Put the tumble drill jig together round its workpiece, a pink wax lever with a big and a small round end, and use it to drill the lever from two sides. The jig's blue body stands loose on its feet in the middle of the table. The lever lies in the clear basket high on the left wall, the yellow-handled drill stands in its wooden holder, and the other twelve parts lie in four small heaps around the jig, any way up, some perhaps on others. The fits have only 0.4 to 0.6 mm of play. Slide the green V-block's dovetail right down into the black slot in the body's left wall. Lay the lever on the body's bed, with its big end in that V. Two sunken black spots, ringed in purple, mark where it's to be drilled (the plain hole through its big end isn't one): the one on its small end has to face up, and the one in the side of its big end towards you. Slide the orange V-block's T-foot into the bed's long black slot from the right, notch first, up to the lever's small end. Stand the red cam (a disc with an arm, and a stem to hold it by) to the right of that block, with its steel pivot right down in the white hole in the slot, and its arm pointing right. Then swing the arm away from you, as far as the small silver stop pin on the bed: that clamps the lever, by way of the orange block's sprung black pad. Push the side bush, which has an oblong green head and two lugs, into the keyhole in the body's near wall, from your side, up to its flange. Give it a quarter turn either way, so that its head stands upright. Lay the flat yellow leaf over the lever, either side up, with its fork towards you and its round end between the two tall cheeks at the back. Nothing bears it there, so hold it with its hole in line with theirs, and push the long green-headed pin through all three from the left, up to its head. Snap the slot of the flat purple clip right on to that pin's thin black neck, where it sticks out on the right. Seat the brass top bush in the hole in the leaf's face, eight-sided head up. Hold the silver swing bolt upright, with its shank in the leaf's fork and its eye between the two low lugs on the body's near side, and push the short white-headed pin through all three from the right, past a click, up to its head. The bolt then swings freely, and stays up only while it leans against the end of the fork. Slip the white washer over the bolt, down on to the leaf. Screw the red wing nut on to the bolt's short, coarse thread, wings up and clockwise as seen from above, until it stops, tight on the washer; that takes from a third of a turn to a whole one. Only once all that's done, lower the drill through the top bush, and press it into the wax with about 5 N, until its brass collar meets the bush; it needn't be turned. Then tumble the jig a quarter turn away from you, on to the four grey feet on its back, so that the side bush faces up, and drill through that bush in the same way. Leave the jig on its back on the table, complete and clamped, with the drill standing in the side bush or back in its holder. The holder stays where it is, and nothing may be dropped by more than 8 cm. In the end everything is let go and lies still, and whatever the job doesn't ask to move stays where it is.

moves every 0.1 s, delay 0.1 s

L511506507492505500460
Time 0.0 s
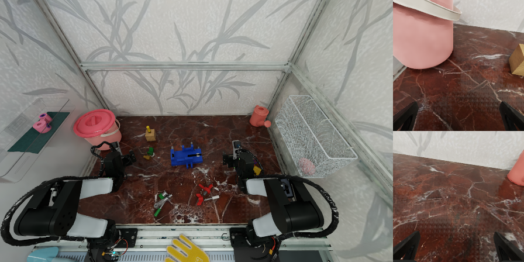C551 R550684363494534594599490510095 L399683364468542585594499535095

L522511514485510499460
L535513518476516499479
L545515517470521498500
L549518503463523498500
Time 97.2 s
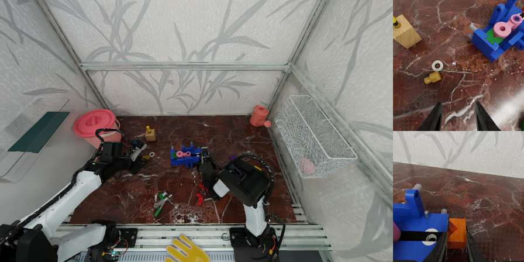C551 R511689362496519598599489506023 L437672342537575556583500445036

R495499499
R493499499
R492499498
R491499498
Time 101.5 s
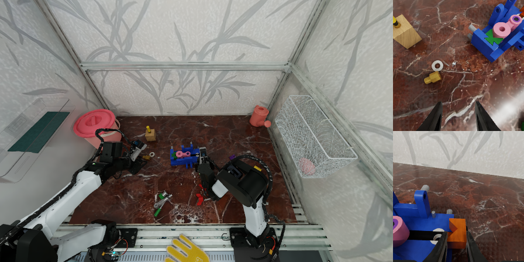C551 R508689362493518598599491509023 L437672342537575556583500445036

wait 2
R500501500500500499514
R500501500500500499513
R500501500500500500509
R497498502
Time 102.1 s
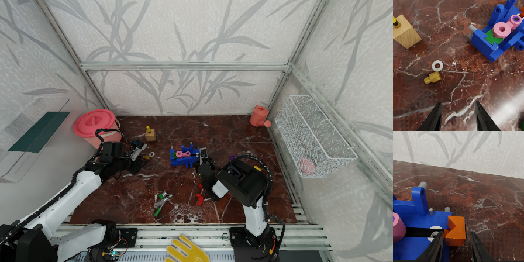C551 R509690361494519598599489508035 L437672342537575556583500445037

R497498502
R497497502
R497498502
R496498502
R497496495
R498495490
R500494487
R500494487
R501494488
R502495489
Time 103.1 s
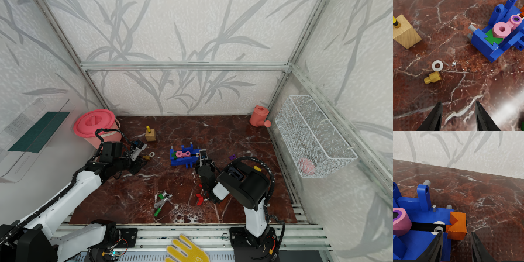C551 R509689359493519598599488509035 L437672342537575556583500445037

R503496488
R503495488
R503495488
R503496490
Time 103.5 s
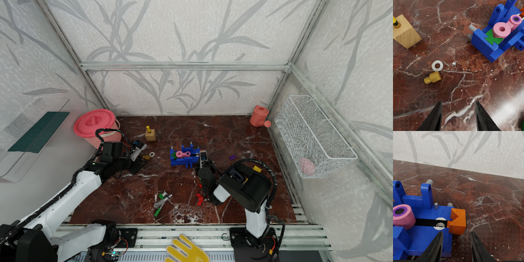C551 R509688356493519598599489509035 L437672342537575556583500445037

R502497492
R502499495
R503500496
R503500496
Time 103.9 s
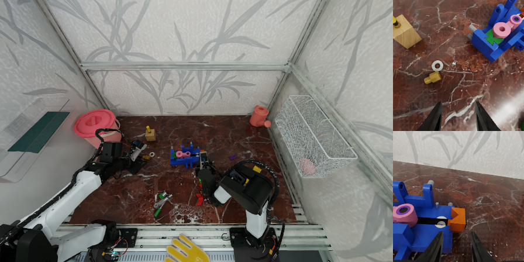C551 R509687355493518598599489509035 L437672342537575556583500445037

R502500496
R501499497
R500498498
hold
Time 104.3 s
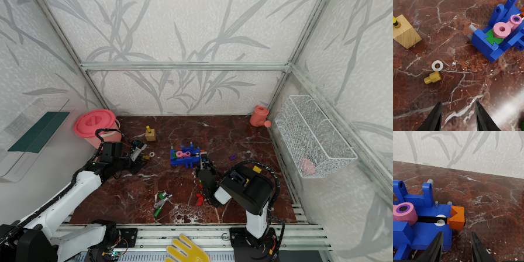C551 R509687354494518598599489508035 L437672342537575556583500445037

hold
hold
hold
hold
R497489506497498500465
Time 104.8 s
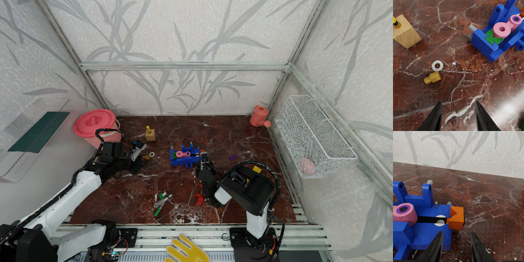C551 R510687354494518598599490508035 L437672342537575556583500445037

R494477513495497500465
R493461519492495501487
R492452523489493501500
R499467523480490501500
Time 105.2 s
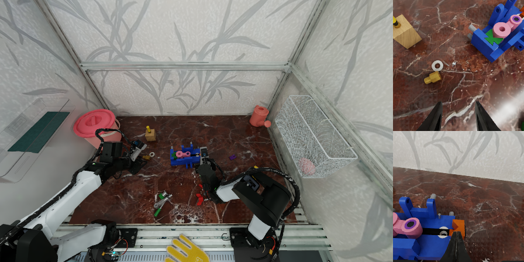C551 R508676357492519598599493510000 L437672342537575556583500445037

R503485521472487500500
R509515518461484504500
R511535513453481508500
R510558503454482513500
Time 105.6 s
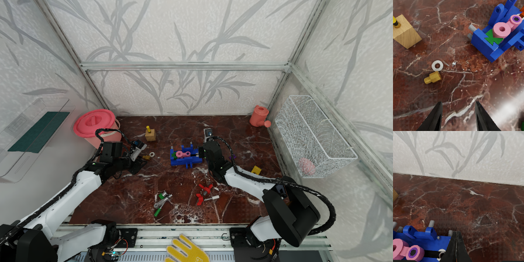C551 R512664367483536592599502517000 L437672342537575556583500445037

R506573495457484516500
R499579487465487514500
R494567486474490513500
R492543489485492511500
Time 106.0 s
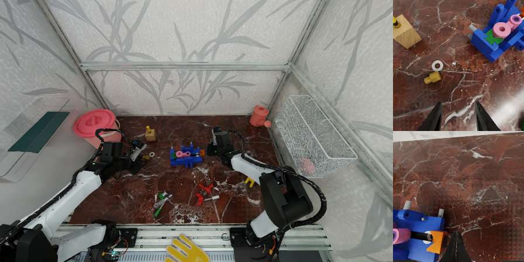C551 R519683367471565570596522520000 L437672342537575556583500445037

R495531493491494510500
R496519498495496507500
R497511502498498505500
R496506503499498504500
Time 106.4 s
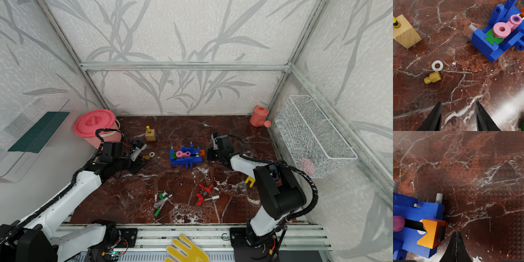C551 R517691364463569562593530521000 L437672342537575556583500445037

R497505503500498503500
R497506502499498503500
R498507501499498502500
R499507501
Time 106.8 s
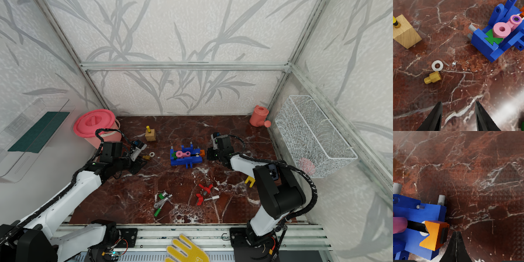C551 R516691364461568562592532522000 L437672342537575556583500445037

R500504500
hold
hold
hold
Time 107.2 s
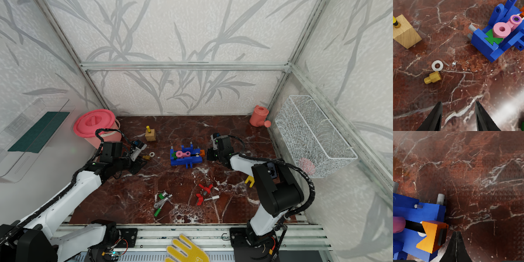C551 R516693364460568561591534522000 L437672342537575556583500445037

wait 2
R498501499
R495501499
R493500499
R492500499
R490500499
R488500499
R490500500
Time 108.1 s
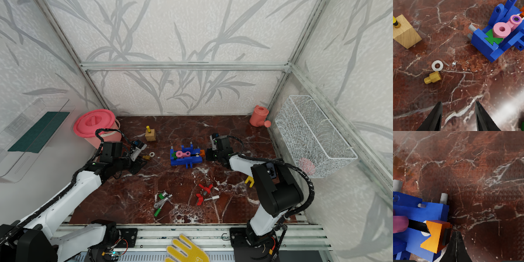C551 R514693364459568560591534523000 L437672342537575556583500445037

R490499501
R490498502
R489497502
R487497502
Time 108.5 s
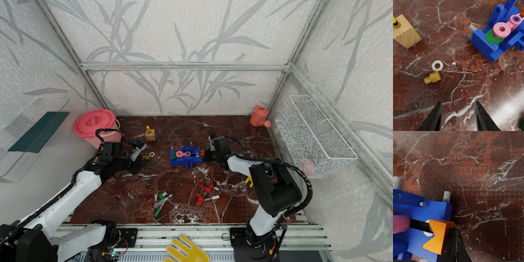C551 R512694363460569560592534522000 L437672342537575556583500445037

R486495503
R486495504
R486493505
R486492506
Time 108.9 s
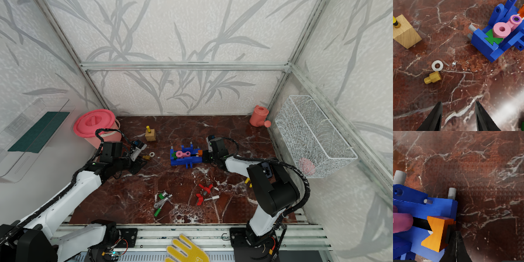C551 R509695361460570559591534522000 L437672342537575556583500445037

R486490507503502501500
R486489508503501501500
R486489508503501501500
R485489508503501501500
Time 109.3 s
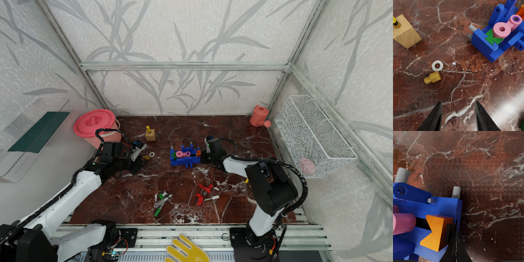C551 R507695361461570559592533521000 L437672342537575556583500445037

R482489506503501501500
R480488505503500502500
R478488504503499502500
R475488503502498503500
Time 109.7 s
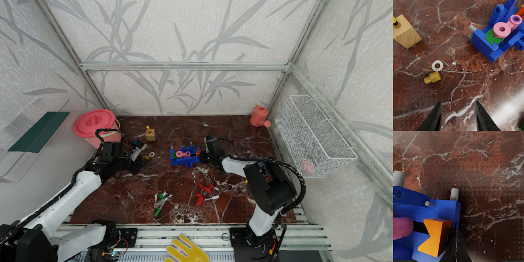C551 R507696362465571561593531518000 L437672342537575556583500445037

R472487503502497504500
R470487502502496504500
R468486500502495505500
R467486499502495505500
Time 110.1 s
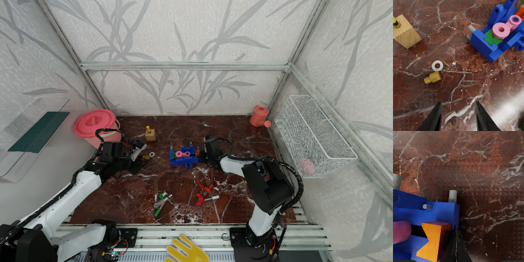C551 R506696363467571562594529516000 L437672342537575556583500445037

R467486499502495505500
R467486499502495506500
R470486500502494506500
R473486500502494506500
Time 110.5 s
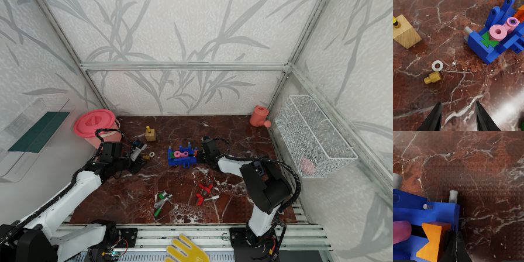C551 R504696362467571562594529516000 L437672342537575556583500445037

R474486501502495506500
R475486500502495506500
R475486501502495506500
R475486501502494505500
R477486501502495505500
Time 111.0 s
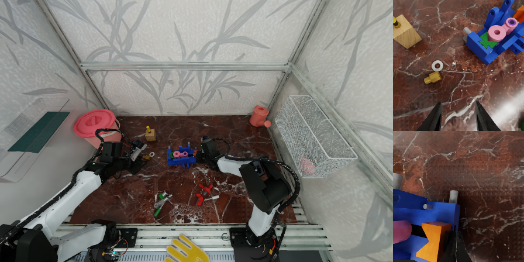C551 R503696362467571561594530517000 L437672342537575556583500445037

R480486501502495505500
R484487501503496505500
R488489502503497504500
R493491503502498503500
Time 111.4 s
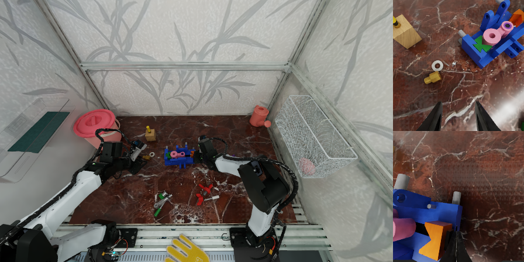C551 R499695362463571560593532520000 L437672342537575556583500445037

R496493503502499502500
R506499503
R517507502499505496500
R518510501498506495500
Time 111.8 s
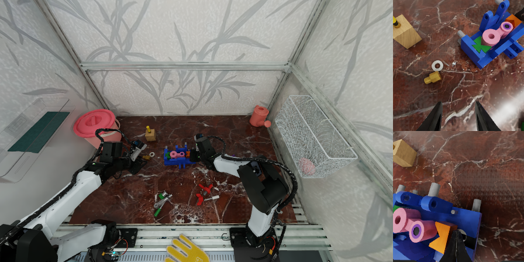C551 R492691362454566560589537526000 L437672342537575556583500445037

R516510500498505495500
R515509499498504495500
R512509498498503496500
R508508496498502497500
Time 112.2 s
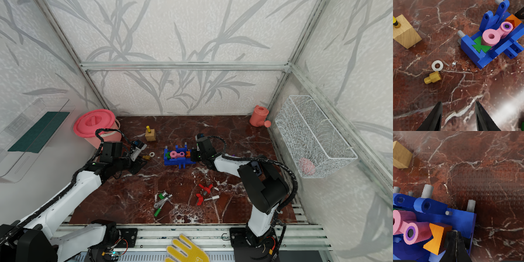C551 R494691363458567561590536524000 L437672342537575556583500445037

R504504497
R501501498
R499498499
R499498500
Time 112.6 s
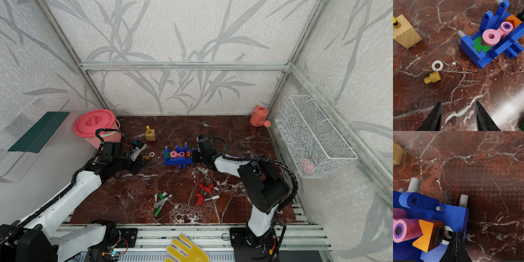C551 R496693362460569561592534522000 L437672342537575556583500445037

R499498500
R499498500
R504483501
R510468501
R506475502501501501500
R499487503501501501500
R491503503500501500500
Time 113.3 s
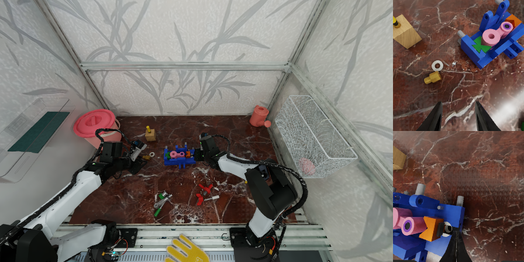C551 R500688362461568562592534520000 L437672342537575556583500445037

R491508502
R491511502500501500500
R491513503
R492514504500502500500
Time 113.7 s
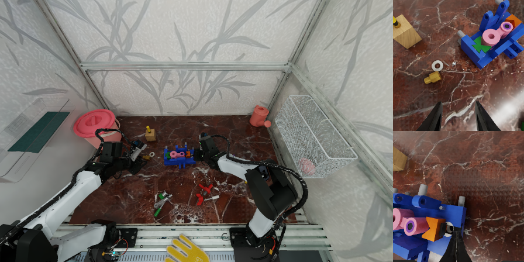C551 R499688361462568562592534519000 L437672342537575556583500445037

R492516502
R492517501
R493515501
R495514502
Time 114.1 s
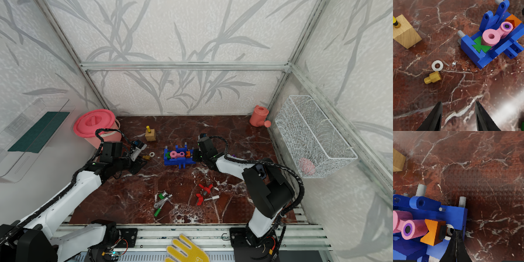C551 R498689362463568563592534518000 L437672342537575556583500445037

R496512502
R496511501
R496511501
R496511500
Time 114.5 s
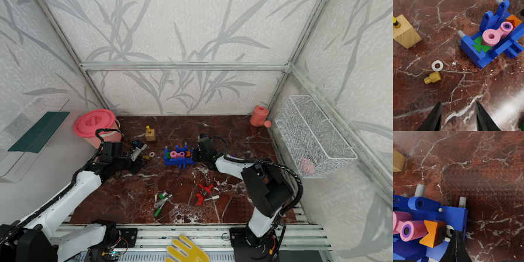C551 R497690362463568564592534518000 L437672342537575556583500445037

R497510500
R497505500
hold
hold
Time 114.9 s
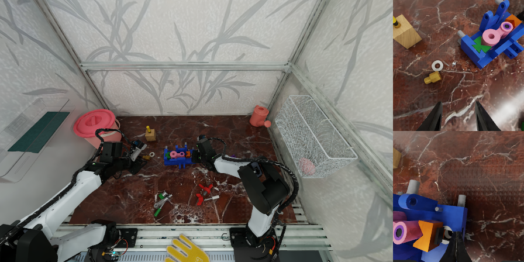C551 R497693362463569563593534517000 L437672342537575556583500445037

hold
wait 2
R497500499
R494499499
R492499499
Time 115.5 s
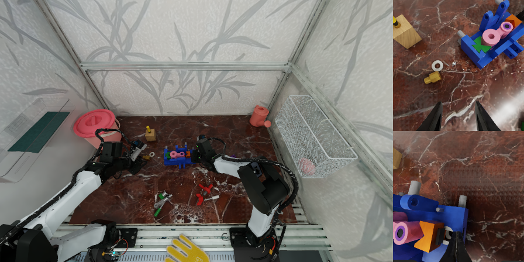C551 R496693362463568563593534518000 L437672342537575556583500445037

R493498500
R493497502
R492496503
R489496502
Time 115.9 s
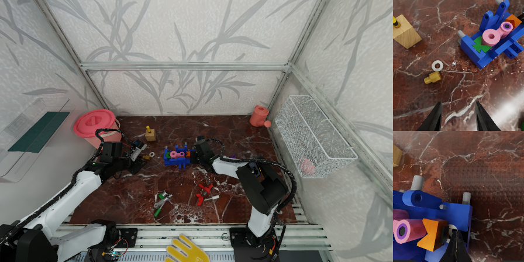C551 R494694361463569563593533518000 L437672342537575556583500445037

R490496502
R490496502
R490496502
R491496502
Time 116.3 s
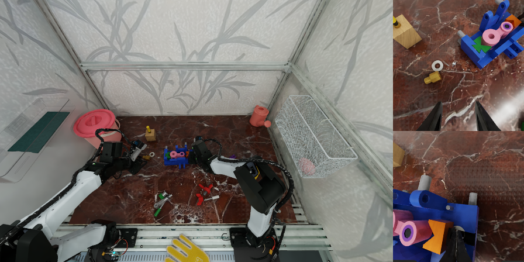C551 R492694361463568563593533518000 L437672342537575556583500445037

R490496502
R491496502
R490496502
R491496501
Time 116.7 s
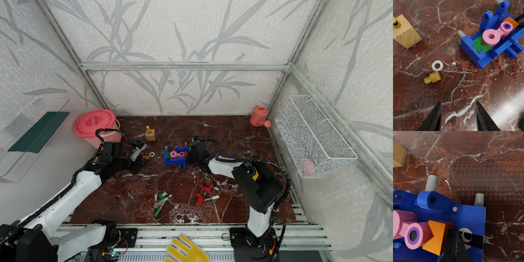C551 R489694361463568563593533518000 L437672342537575556583500445037

R493496501
R495495502
R497496502
R497496502
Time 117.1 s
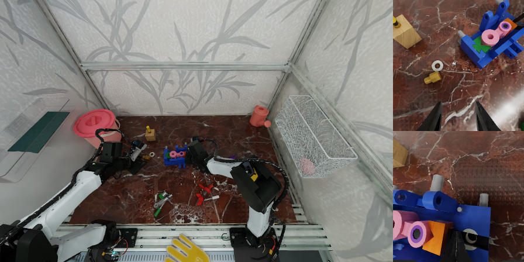C551 R488694361463568563593533518000 L437672342537575556583500445037

R497496502
R497496502
R498496502
R498496501
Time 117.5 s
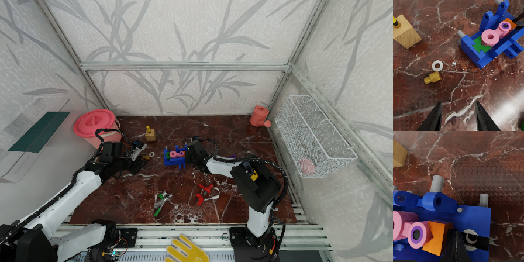C551 R488694361464569563593533517000 L437672342537575556583500445037

R498496501
R498496501
R498496501
R498497501
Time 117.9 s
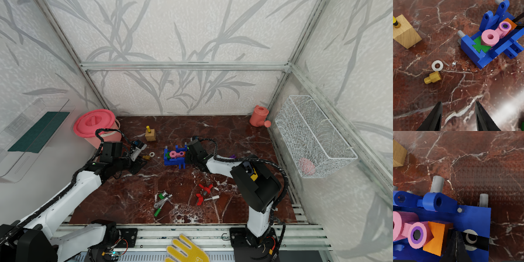C551 R488693361464569563593533517000 L437672342537575556583500445037

R498497501
R498497501
R498497501
R498497501
R498497501
R499497501
R499498501
R499498501
R499498501
R499498501
R499498501
R499498501
R499498501
R505485501
R510472502
R515465485499495497500
R519461466497490491500
R525476442493483483500
R533498425489479475500
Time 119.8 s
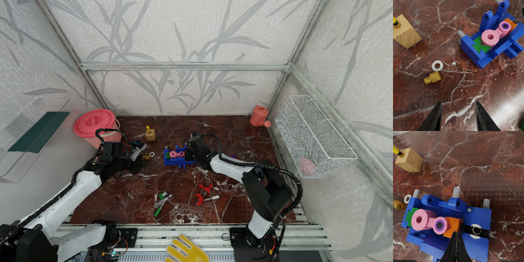C551 R488680358460566563591533523000 L437672342537575556583500445037

R539519412485475470500
R547533405483474466500
R555536405482474466500
R559532408483474467500
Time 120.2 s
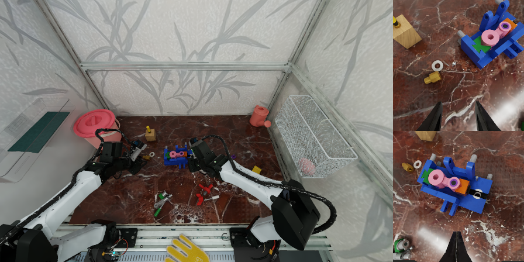C551 R494675337460576551589518543000 L437672342537575556583500445037

R559529417485476470500
R557527424485477472500
R552527436486481475500
R548526445487484477500
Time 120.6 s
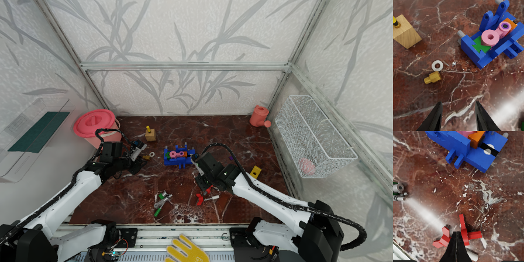C551 R505676316466587537578505562000 L437672342537575556583500445037

R543525454488487480500
R540522459489489482500
R533520469491493486500
R528518475492495488500
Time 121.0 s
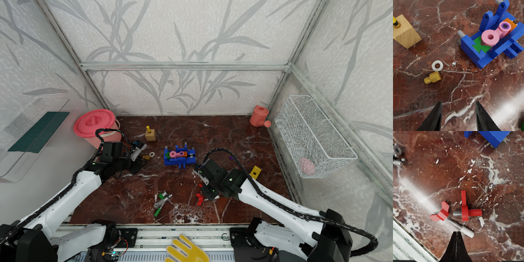C551 R511678307472591529571500571000 L437672342537575556583500445037

R524518480492497489500
R522517482492498490500
R521517483493499491500
R520517484493499491500
